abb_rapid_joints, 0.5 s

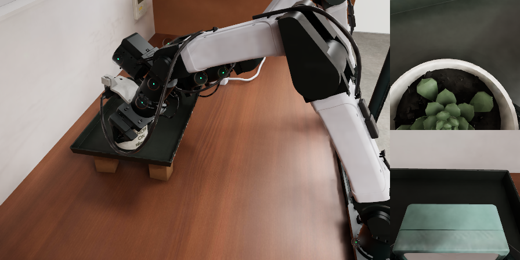R joints 21 112 59 30 17 8, 512 -101 120, 92 5 -38, 5 -100 -1, 59. L joints -16 123 101 -35 -1 0, 527 101 114, 53 -15 -84, -27 -96 0, 77. Camera 242 695 571, 17 -79 -58, -98 -21 0
T_ROB_R: MoveAbsJ [21.2,112.1,58.9,29.8,17.2,7.6], vmax, fine, tool0;
T_ROB_R: g_MoveTo 58.9;
T_ROB_L: MoveAbsJ [-16.1,123.2,101.1,-34.9,-0.7,-0.1], vmax, fine, tool0;
T_ROB_L: g_MoveTo 77.4;

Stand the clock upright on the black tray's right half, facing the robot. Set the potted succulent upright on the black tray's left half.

T_ROB_R: MoveAbsJ [21.8,113.9,57.5,33.5,19.2,7.3], vmax, fine, tool0;
T_ROB_R: g_MoveTo 17.8;
T_ROB_L: MoveAbsJ [-16.5,121.4,97.1,-32.4,-0.9,-0.5], vmax, fine, tool0;
T_ROB_L: g_MoveTo 36.1;
